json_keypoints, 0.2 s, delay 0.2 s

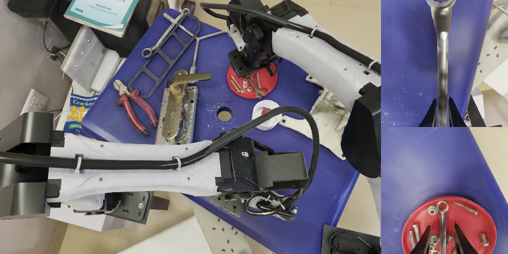R 399 41 25, 20 15 -97, 61 -80 0, 27. L 79 10 67, -5 -8 -100, -97 25 2, 13. Camera 24 35 663, 28 17 -95, 22 -97 -10
{"right": {"points": [374.3, 23.5, 141.6, 384.2, 60.2, 25.3, 412.9, 22.4, 25.6]}, "left": {"points": [84.9, 20.0, 186.3, 63.4, 14.3, 67.2, 95.3, 6.0, 66.4]}}

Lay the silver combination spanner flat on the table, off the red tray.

{"right": {"points": [374.3, 23.5, 141.6, 383.9, 60.5, 25.4, 413.1, 22.2, 25.5]}, "left": {"points": [76.3, 14.0, 161.0, 56.8, 7.5, 42.0, 82.0, -0.5, 41.3]}}
